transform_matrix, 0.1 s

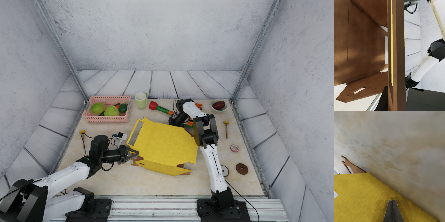R 418 -73 31, -29 57 -77, -13 -82 -56, 0. L 218 94 141, 28 -89 -35, -9 -38 92, 2. Camera -145 -56 875, 66 0 -75, 0 -100 1
right matrix: 0.950 -0.126 -0.286 0.418 0.063 -0.818 0.571 -0.073 -0.306 -0.561 -0.769 0.031; gripper: 0.000
left matrix: 0.955 -0.089 0.284 0.218 0.230 -0.384 -0.894 0.094 0.189 0.919 -0.346 0.141; gripper: 0.002

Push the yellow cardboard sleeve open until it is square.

right matrix: 0.951 -0.119 -0.285 0.418 0.066 -0.824 0.563 -0.073 -0.302 -0.555 -0.776 0.028
left matrix: 0.948 -0.077 0.309 0.221 0.256 -0.394 -0.883 0.095 0.190 0.916 -0.354 0.140; gripper: 0.000
